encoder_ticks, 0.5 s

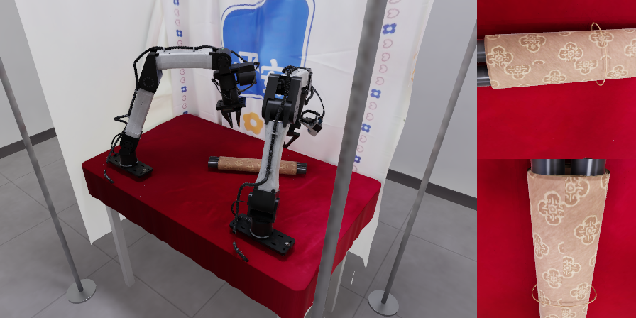R joints 17 115 105 -81 -10 75, 354 -171 147, -7 16 -98, -85 -53 -2, 94. L joints -51 114 115 -82 2 -84, 253 -14 198, 7 -14 -99, 54 -83 16, 21. Camera -669 -731 788, 67 51 -54, 61 -80 0
2241,3359,3240,1129,1934,2902,94,1463,3349,3356,1120,2070,1090,21

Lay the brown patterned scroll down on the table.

2241,3360,3247,1117,1933,2901,94,1467,3324,3357,1115,2060,1095,22
